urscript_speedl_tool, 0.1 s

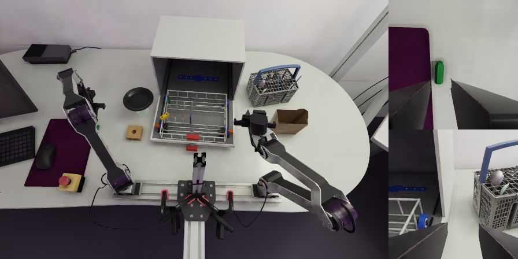R 254 728 484, 8 38 92, 100 0 -9, 29. L -488 850 527, 0 97 -25, 100 -1 -2, 22. Camera 920, 1 88 48, 100 -1 0

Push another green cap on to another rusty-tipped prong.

speedl(in_tool([0.000, 0.000, 0.000, 0.00, 0.00, 0.00]), a=5) # right
rq_move(168) # right
speedl(in_tool([-0.003, 0.001, 0.023, 0.00, 0.00, 0.00]), a=5) # left
rq_move(189) # left
